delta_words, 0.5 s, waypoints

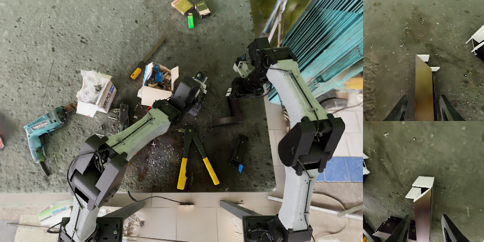R 217 700 318, -21 98 -1, 97 21 15, 45. L 53 711 320, 38 73 56, 83 0 -56, 45. Camera 751, 0 96 29, 100 0 0

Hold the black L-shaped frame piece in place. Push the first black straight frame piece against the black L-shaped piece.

R left 4 down 15 near 6 tipnear 2 L right 3 down 12 away 6 tipaway 0 open 1
